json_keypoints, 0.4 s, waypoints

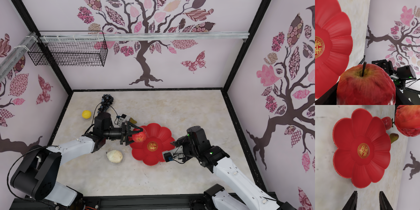R 224 -140 148, 46 56 -69, 71 23 66, 35. L 286 28 168, 11 -96 -26, 10 -25 96, 64. Camera -126 -54 888, 64 -1 -77, -2 -100 0
{"right": {"points": [168.9, -206.8, 231.1, 205.0, -146.0, 130.3, 243.9, -133.5, 166.6]}, "left": {"points": [272.9, 142.9, 198.6, 290.2, 17.2, 208.4, 281.6, 38.0, 127.0]}}

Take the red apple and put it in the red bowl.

{"right": {"points": [223.5, -197.6, 251.6, 204.5, -99.0, 173.3, 285.5, -99.0, 200.0]}, "left": {"points": [277.9, 141.8, 207.3, 294.2, 17.6, 216.1, 290.8, 34.2, 144.0]}}
